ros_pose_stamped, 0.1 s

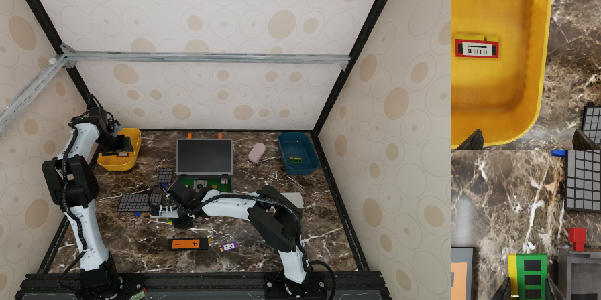R 215 117 63, 12 49 -86, 99 5 16, 31. L 502 375 118, 32 -15 -94, 10 -98 19, 75. Camera -129 -50 875, 65 -2 -76, -1 -100 2
right_pose: {position: {x: 0.2146, y: 0.1169, z: 0.0627}, orientation: {x: -0.649, y: -0.714, z: -0.228, w: 0.127}}
right_gripper: {position: 0.0308}
left_pose: {position: {x: 0.5024, y: 0.3752, z: 0.1179}, orientation: {x: 0.982, y: 0.065, z: 0.155, w: 0.084}}
left_gripper: {position: 0.0749}

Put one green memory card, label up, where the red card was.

right_pose: {position: {x: 0.2406, y: 0.1208, z: 0.1036}, orientation: {x: -0.469, y: -0.784, z: -0.388, w: 0.121}}
right_gripper: {position: 0.0254}
left_pose: {position: {x: 0.4329, y: 0.2924, z: 0.1314}, orientation: {x: 0.961, y: 0.154, z: 0.016, w: 0.229}}
left_gripper: {position: 0.0758}
